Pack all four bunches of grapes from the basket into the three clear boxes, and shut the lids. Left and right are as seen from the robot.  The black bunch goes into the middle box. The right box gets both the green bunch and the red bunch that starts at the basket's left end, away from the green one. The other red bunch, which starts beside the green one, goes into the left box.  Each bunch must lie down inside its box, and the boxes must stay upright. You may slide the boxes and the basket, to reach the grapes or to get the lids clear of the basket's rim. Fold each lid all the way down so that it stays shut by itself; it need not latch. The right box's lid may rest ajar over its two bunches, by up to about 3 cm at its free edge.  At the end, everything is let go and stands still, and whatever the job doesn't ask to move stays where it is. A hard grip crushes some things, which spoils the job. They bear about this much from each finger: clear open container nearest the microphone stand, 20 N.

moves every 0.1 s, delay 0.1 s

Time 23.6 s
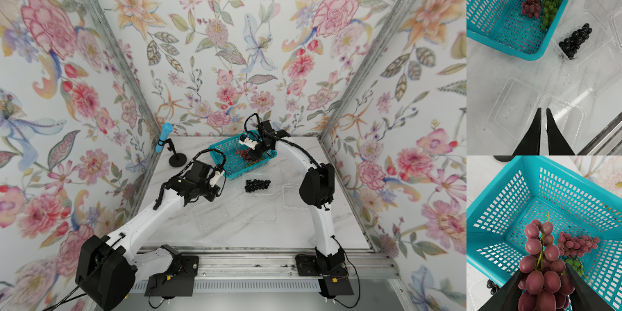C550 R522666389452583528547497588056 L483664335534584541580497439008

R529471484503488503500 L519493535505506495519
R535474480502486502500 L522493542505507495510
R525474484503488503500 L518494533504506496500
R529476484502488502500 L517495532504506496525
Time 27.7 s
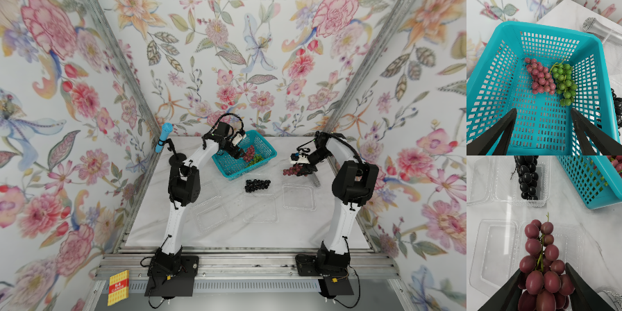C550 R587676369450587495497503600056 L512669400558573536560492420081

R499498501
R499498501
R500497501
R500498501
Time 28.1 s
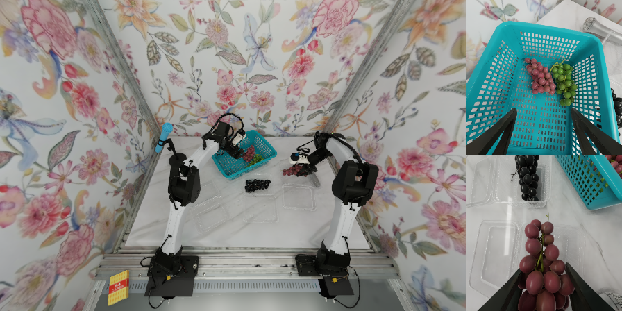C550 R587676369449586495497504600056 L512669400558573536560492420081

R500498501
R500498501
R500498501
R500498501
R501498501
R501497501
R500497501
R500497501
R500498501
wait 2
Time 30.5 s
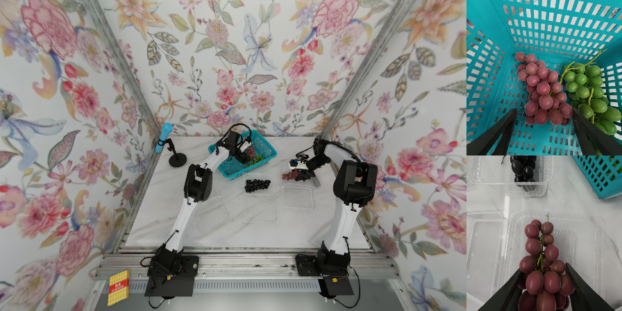C550 R588687368449586498498502600056 L522691408554575538562494422081

R501519501 L504502502
R501518499497498501500 L503498503
R500518498496498501524 L503498502501498499495
R500517497496498501524 L502499501501499499495
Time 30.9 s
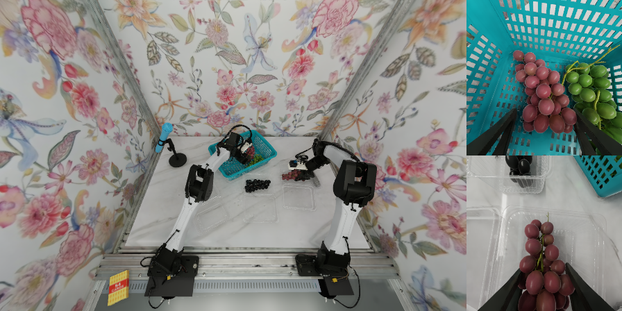C550 R589689369450586499498500600060 L522693408554575538563495422081

R500513498497499500514 L502500501501499500490
R501505500 L500501500500499500490
R501501501 L499502499500500501490
L498502499499500500490
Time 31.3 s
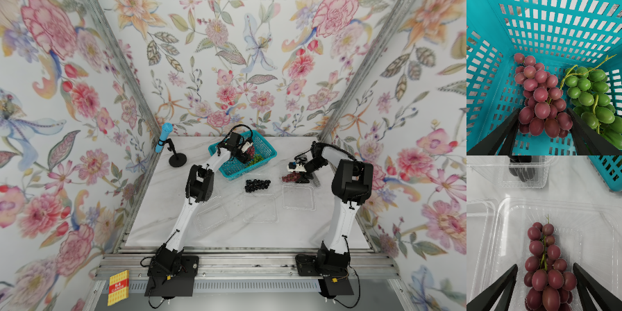C550 R588692369449586496497503600078 L524692409554574540563495423068

L498502498499500500490
L498502498499500500490
L498502498499500500490
L497502497498500501495
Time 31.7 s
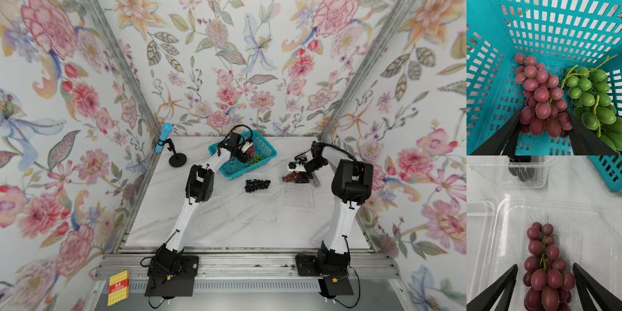C550 R588692369449586496496503600078 L524692409554574540563496423062

L497502497498500501495
R504485500 L498488497500500500495
R508470500 L498473498503500499505
R508451499501500500500 L496452496506500498500
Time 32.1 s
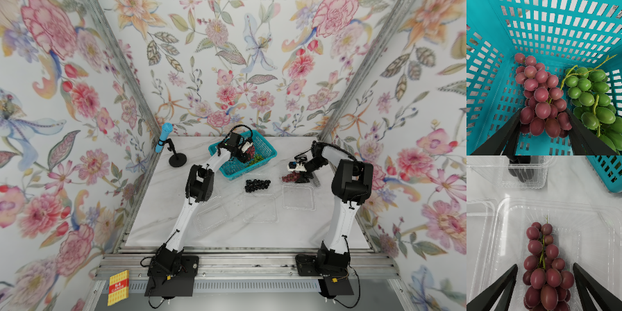C550 R589691370449586497497502600078 L524692409554574540563496423061

R506439495502500500500 L495431496510500496500
R499431492504502501500 L492413491511502495500
R495445490504502501500 L496420498512502495500
R492438493507504501500 L493417493511503496500
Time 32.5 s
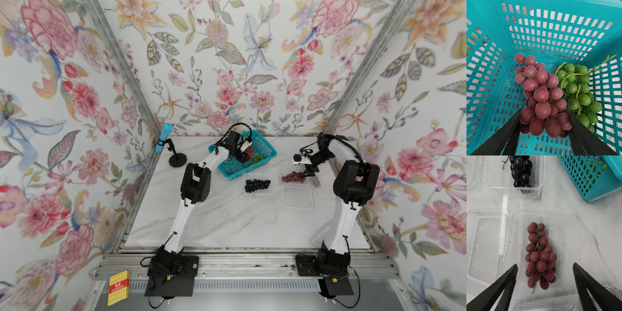C550 R592677372449586500497498600078 L521683404554574540564495423061

R489443497509506502500 L488435484508504498500
R486445502510508503500 L482448473505505499500
R485447503512510503500 L480452469504506499500
R482454506510512503500 L481456469505506499500
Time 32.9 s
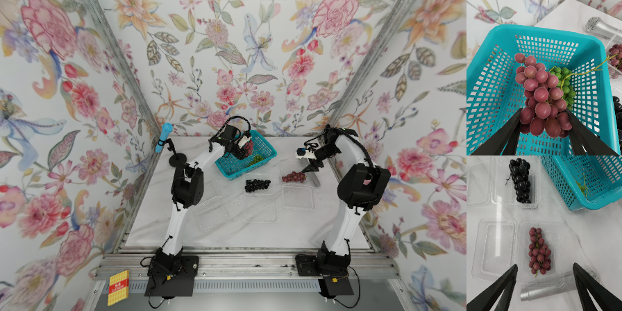C550 R591665372450586508502492600078 L518670399554573541563498422061

R478461508507513503500 L481460469506507498500
R476468509504514504500 L481466466506507498500
R481478507503511504500 L489469479507506497500
R481479509502512503500 L490470482508506497500
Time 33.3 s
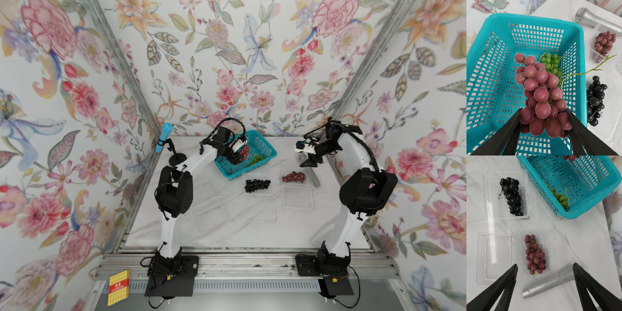C550 R587655374451585519514486598078 L510666385554576536560496420061

R480477510501514503500 L489472479508506497500
R475475512500516503500 L483475470507507498500
R481476510502512501500 L489472481508506497500
R482477513502513501500 L490470483509506496500
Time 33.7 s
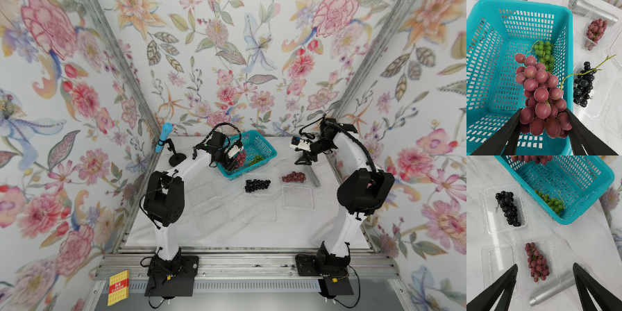C550 R581653376450584521526491596078 L504665374553578533557496418061

R481481515501515500500 L489473479508507497500
R477481518501517500500 L484479469506507498500
R481485515501513500500 L489477480506506497500
R481491516500514501500 L489477479506506497500
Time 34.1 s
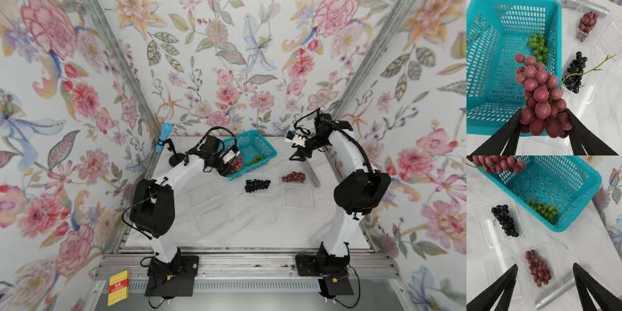C550 R575649379453584526538493592078 L499664366554578532554497416061

R482495519499516501500 L488480476505507497500
R477498522498518501500 L483483466504507498500
R480498519500514500500 L489481476505506498500
R481499519500514500500 L489482476505507498500
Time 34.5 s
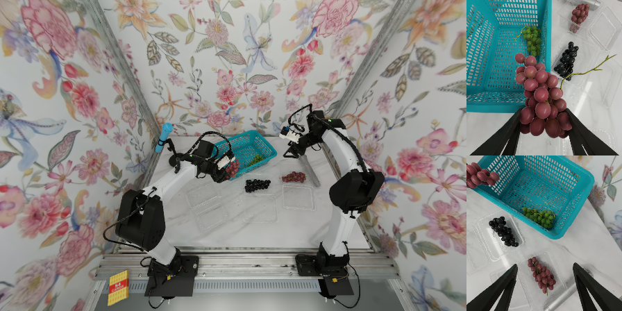C550 R569648383456585528549497587078 L493663356554579530552497414061

R483499520500516501500 L488485474504507498500
R479499523500518501500 L482490465502508499500
R483499519501514501500 L488488474503506498500
R481500519501515501500 L490488474504507498500
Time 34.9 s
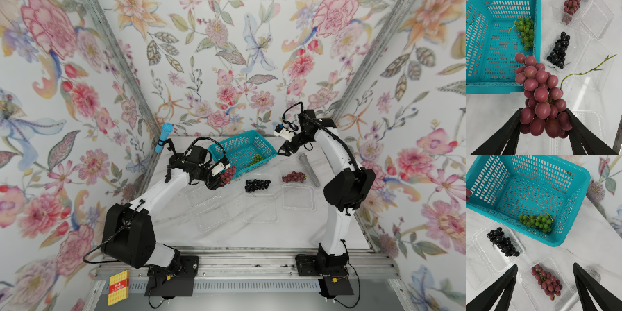C550 R564650386459586530559500581078 L488663348554579528549498413061

R482501520501516501500 L489492472503507498500
R479502523501518501500 L485496467502507499500
R476506524501519501500 L483498465502507499500
R476508523501520500500 L484500464502508498500
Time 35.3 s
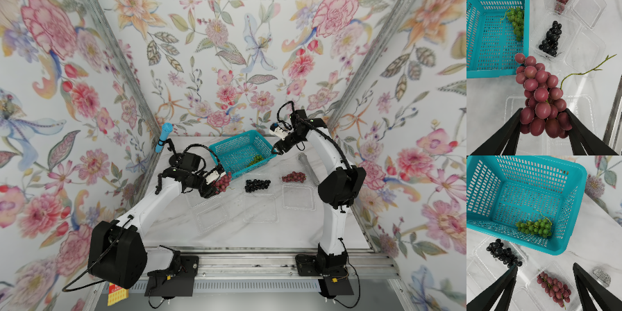C550 R558653390464588532570504571078 L482664337553581526546498411061

R479508523502520500500 L485501465502508498500
R480509523503520500500 L486503465502508498500
R481510524504521500500 L487503467502508498500
R482510523504520500500 L488504469502508498500
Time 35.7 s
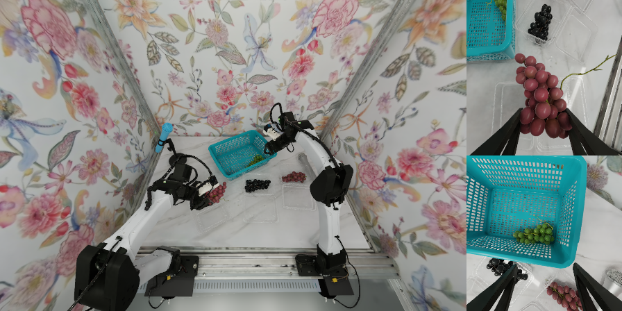C550 R552659393470590533581505558078 L475668325553582523543498410061

R486504521505515500500 L493500478502507498500
R487503520506513500500 L496499481502507498500
R489501519506512500500 L497498484502506497500
R488502518506511500500 L496498484502506497500
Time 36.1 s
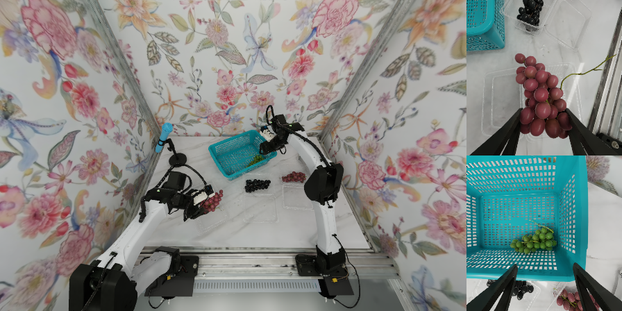C550 R548664396476591535588506547078 L471671318552583521540498408061

R486502517506510500500 L497497485502505497500
R487501515506508500500 L500496488502505497500
R489499515506507500500 L501495490502505496500
R490497515506507500500 L501495491502504496500
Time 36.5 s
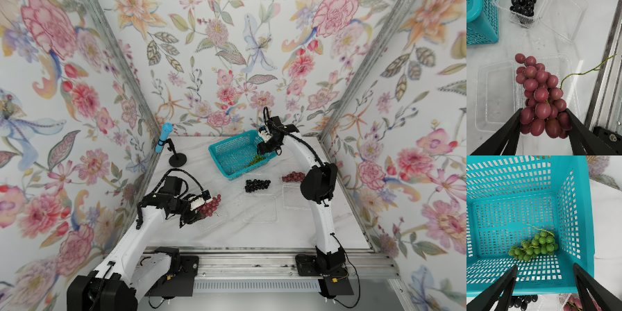C550 R546667398479591536591505540078 L468673314552583520538498408061

R490497514506506500500 L501495492502504496500
R490498512506506500500 L501495491502504496500
R490499510505505500500 L502494493502504496500
R491497510505504500500 L503493495502503496500
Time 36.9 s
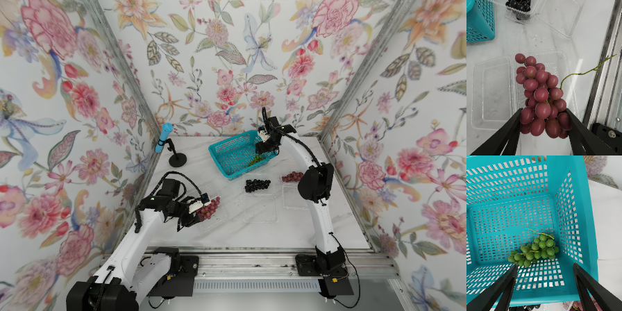C550 R544669400481591537593505536078 L467674311552583519537498407061

R493496510506503500500 L505492497502503496500
R494494509506502500500 L506492498502503496500
R494493508506502500500 L506492499501503496500
R494493507505502500500 L506492499501503496500
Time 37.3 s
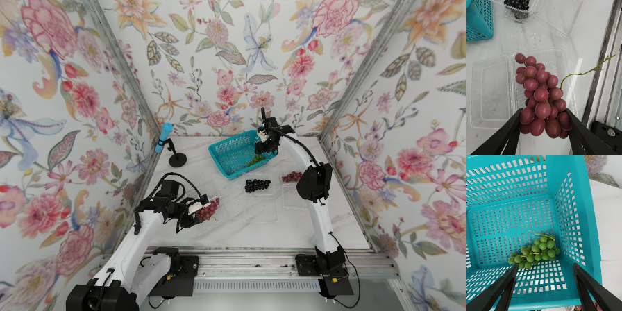C550 R544670401482591538594505534078 L466674310552583519536499407061

R494493507505501500500 L505492500501502496500
R495494506505501500500 L503493501502501497500
R496495505504501500500 L502494503
R499496503 L501495503
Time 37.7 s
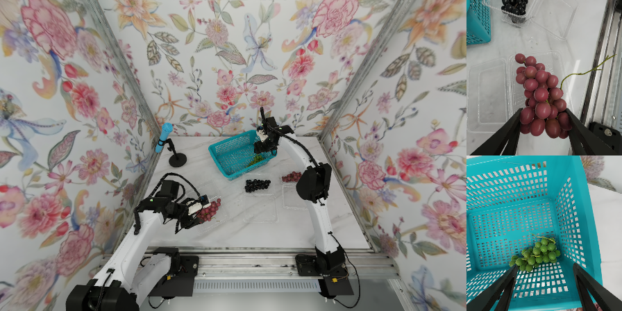C550 R542669402482590540594503533078 L468673309555582518534497406061

R501495501 L500496503
R501496500 L500497503
R501496499 L499498502
R501496499
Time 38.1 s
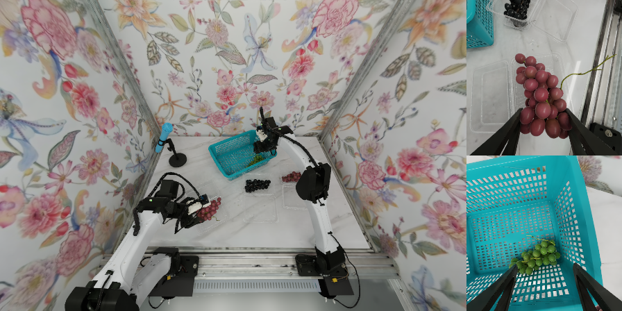C550 R542669403483589542594503533078 L468672310556581519534498406061

R501497499
R501497499
R501497499
R500497499
R501497499
R501497499
R500497499
R500496500
R500496500
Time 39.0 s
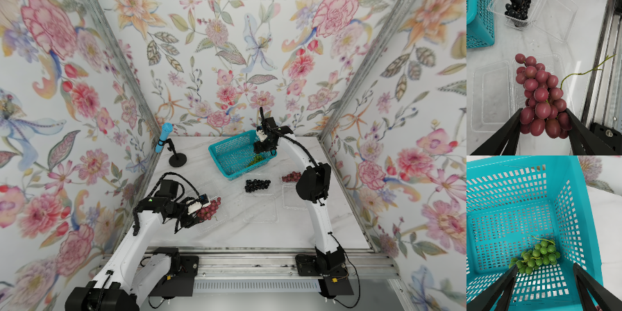C550 R542669402483589542594503533078 L468672310555581519534499406061

R500497500
R500497500
R500497500
R500498500
R500498500
R500498501
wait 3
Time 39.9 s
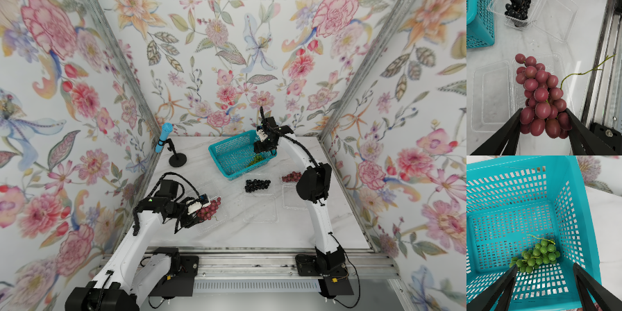C550 R542669402483589542594503533078 L468672310555581519534499406061

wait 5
R500502500
R498516504499499499495
R496531508498499499495
R495538510498499499495
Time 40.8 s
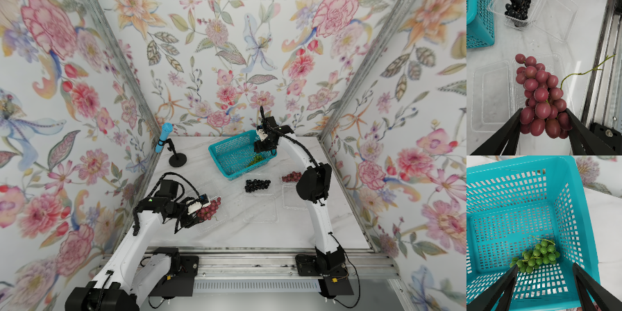C550 R542668403483589542594503533076 L468672310555581519534499406061

R494552512497498498494 L501514502500498500500
R494563512495498497500 L501526504501496500500
R496565508494498496500 L501537503500496500500
R497560505493498496500 L500540502500497500500
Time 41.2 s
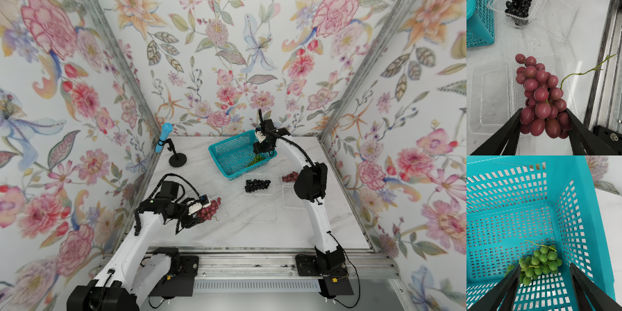C550 R541676406483589542594503533069 L468676310555581520535499407061

R497551503494498497500 L500537505
R497545503495498498500 L501537506
R498536501496499498500 L501526506
R498529501497499498500 L501515505
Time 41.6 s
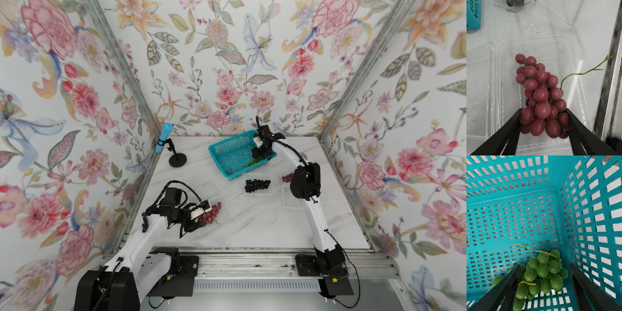C550 R541687406485592537594502533069 L468687309555581520537498407061

R499523501 L501506505
R498520501 L501506501
R498521500498499499495 L501507498499499500524
R499522500498499499495 L500508497498499500524
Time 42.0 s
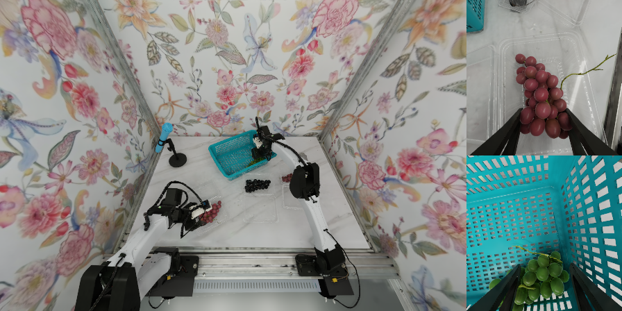C550 R541688407485592537594502533068 L468688312555580523537501407065

R499521499498499498490 L500507496498499500515
R499517497497499498490 L500505497
R500512496498499499490 L500504497
R501507496498499499490 L500503497
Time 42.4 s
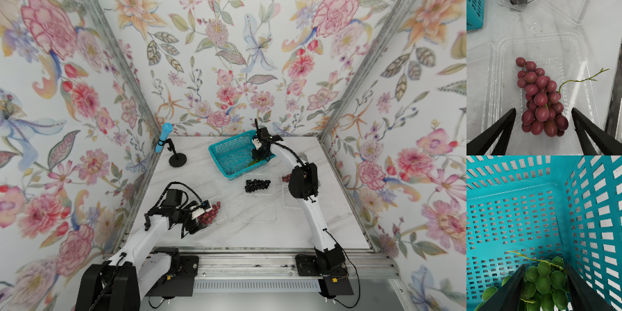C550 R540692407485592537594502534055 L468689312555580523538501407084

R502505497498500499490 L500503497
R502503496498500499490 L500503497
R502503496498500499490 L500503497
R502503496498500499490 L499503497
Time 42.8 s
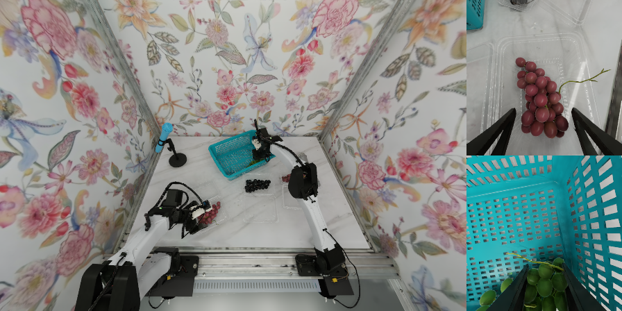C550 R540692407485592537594502534045 L468689312555580523538500407084

R502503496498500499495 L499503497
R502503496498500499495 L499502497
R500489498501500500495 L496493496
R499474500504500501505 L494483495
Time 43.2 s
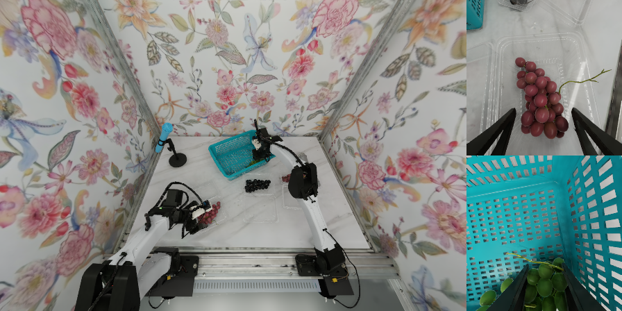C550 R540692407485592537594502534045 L468689312555580523538500407084

R497460502507500503500 L493476495
R496446503510500504500 L494470499
R494432505513500505500 L495467503503500500500
R498419506515502506500 L496467503503498500500
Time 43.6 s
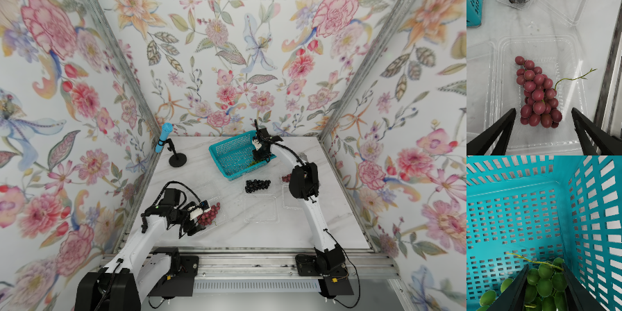C550 R540692406485592536594502534045 L466685309555581520538497408084

R498425508515502506500 L497474503503498500500
R502424506514505506500 L498474504503498500500
R506426504513507505500 L498472504502497500500
R506439504511506505500 L498474506503497500500
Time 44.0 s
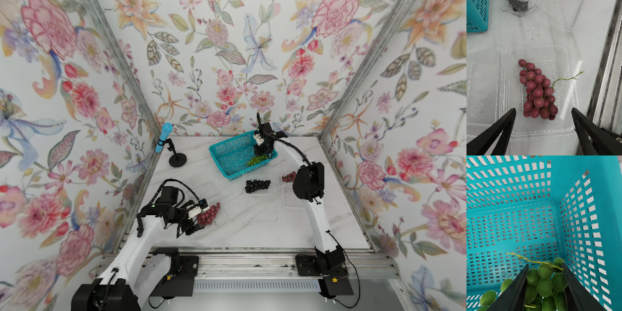C550 R540679406483589542594502534045 L466680308554582520539497408084

R516439500509511504500 L499473507504494500500
R526437497508515504500 L500475505503492500500
R528440495507516504500 L500475506503491500500
R536445493505517503500 L501476508503490500500
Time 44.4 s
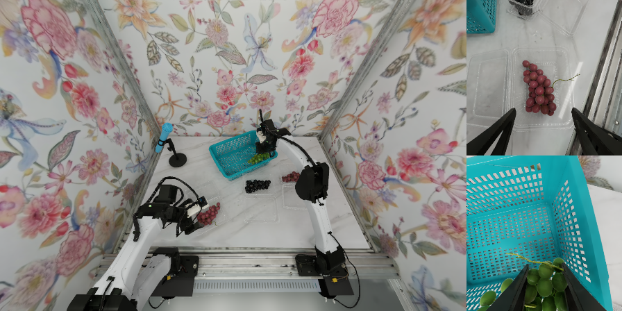C550 R544672404486589543596502527045 L466676308552582522543497410084

R542452491503518502500 L502477508502488500500
R544459489502518502500 L502478508502488500500
R547465486500519501500 L503477509503486500500
R548467484499520500500 L503477510504485500500
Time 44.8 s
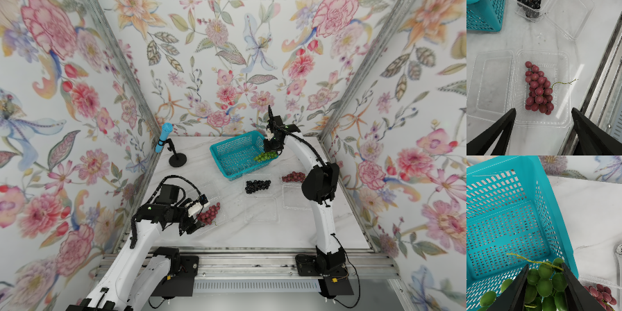C550 R554666400493591541599502512045 L467673308549583525550496414084

R545469486500519500500 L503477511504486500500
R543471485501519500500 L503476513504485499500
R543472484501520500500 L503475515505484499500
R540472486501519500500 L504476514506485499500
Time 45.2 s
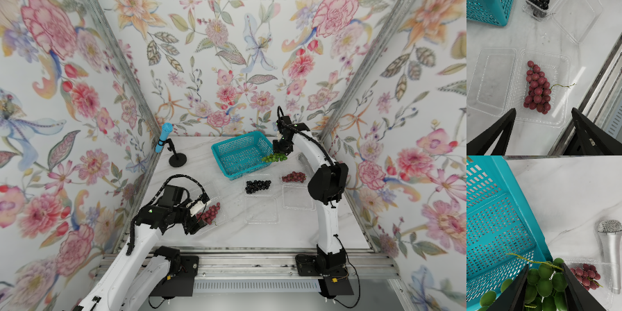C550 R568667395501594533600500495045 L468672308545585527559495419084

R542476488501519500500 L504475515507485499500
R543480487501519499500 L505474517507484499500
R539481487502518499500 L505474517507485498500
R540485487503518499500 L505474518507484498500
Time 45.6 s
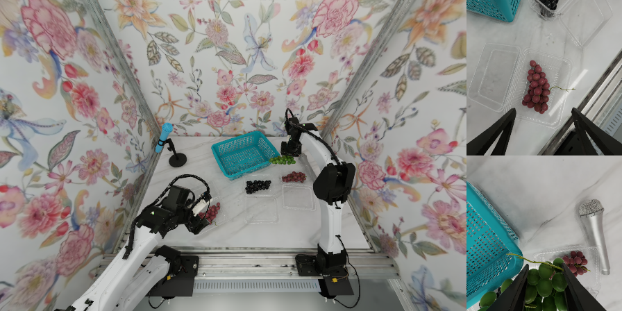C550 R580668390508597525598497479045 L470670307539587530567496426084

R539488488504518499500 L504475517507484498500
R537487491505518499500 L505475517508485498500
R527481500508514499500 L503476516508488497500
R522479504510512498500 L503477516508489497500
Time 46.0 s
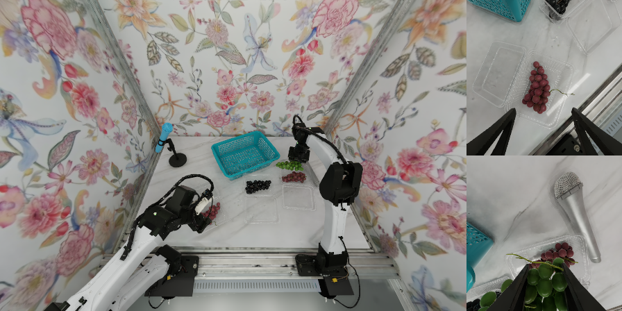C550 R590674383513598515594493466045 L471669308534588534574497433084

R519480504510510498500 L503477516507490497500
R519481503510509498500 L505477515507491497500
R517480504510508499500 L504478515507492496500
R517478506510508499500 L504479513507493496500
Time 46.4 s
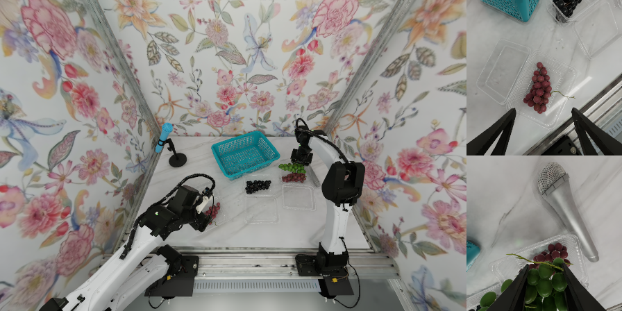C550 R595678381515598512590491458045 L471668309530588536579498439084

R515476507510507498500 L504479513508494496500
R513475508510507498500 L505478513508495496500
R512477506510506498500 L505478513508495496500
R513478505509506498500 L505478513508495496500
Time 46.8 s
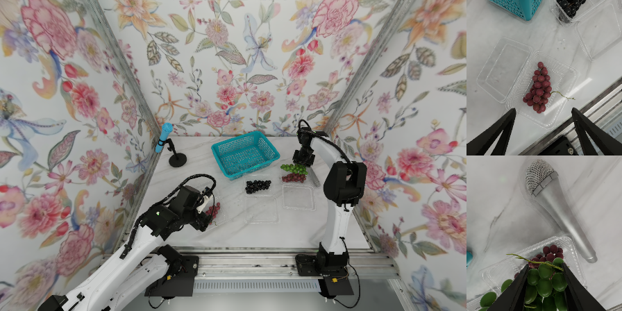C550 R598679380516598511588491454045 L471668309529588537581498442084

R513478505509506498500 L505478513508495496500
R511475508510505498500 L505478513508496496500
R509473509510504498500 L504481512507497497500
R507473508510504499500 L503489507504498498500
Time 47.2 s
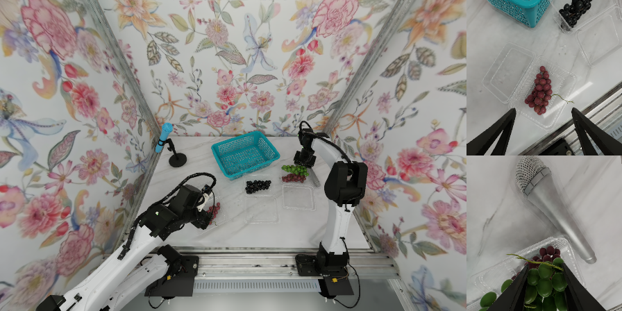C550 R600680380517598510587490451045 L472664311529586542583499445084

R507472508510503499500 L501495503
R507472508510503499500
R506472508510503499500
R505474508509503498500
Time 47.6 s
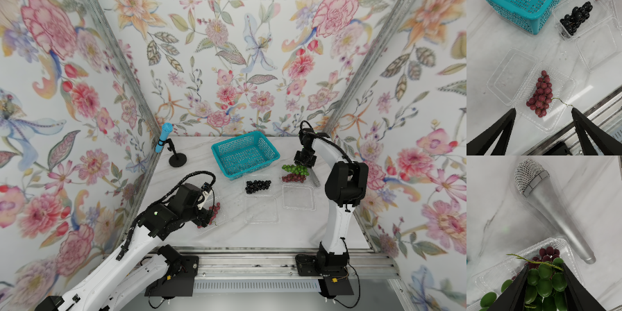C550 R601679380517598512586491450045 L472662312529585544584499446084

R503483506506502499500
R502494504
R501500503
R500501502
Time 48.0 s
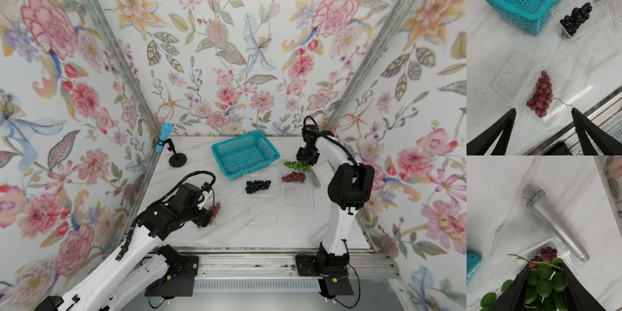C550 R602673381518597518585494448045 L472662312529585544584499446084

R500501502
R500501502
R500501502
R500502501
R500503500
R500504500
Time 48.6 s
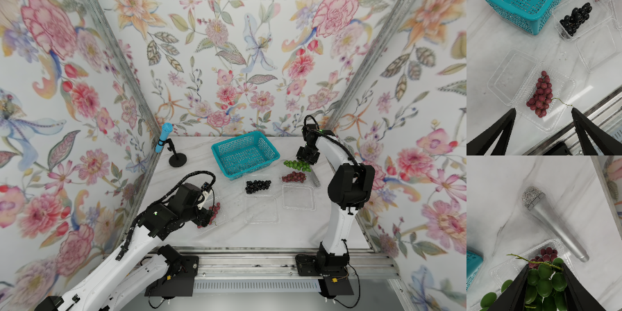C550 R602673382518596519585494448045 L472662313529585545584499446084

R500504500
R500504500
R500504500
R500504500
R500503500
R500503500
R499501500
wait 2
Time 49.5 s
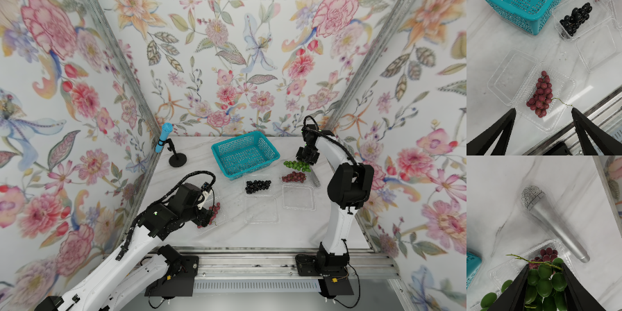C550 R602673382518597519585494448044 L472662313529585545584499446084

R501508500 L512502509502498499495
R502516501501501501500 L523504519505496498495
R503523501 L532505527507495497490
R503527499 L534506533508492496490
R501525500 L534505536509490494490
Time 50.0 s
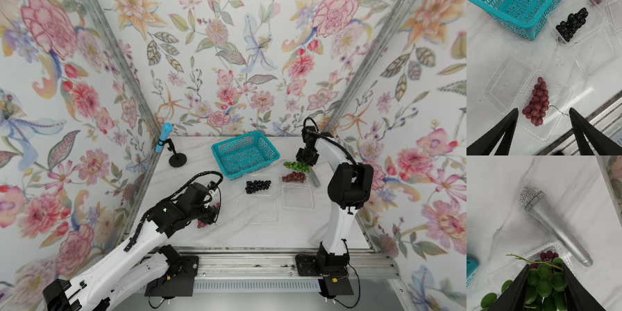C550 R603677382518596519585495447044 L479664316529584546584501446074

R499523501 L533502536511489493490
R498517500 L534502537511489493490
R498512499 L536501537511489493490
R498507499 L535500537511490494490
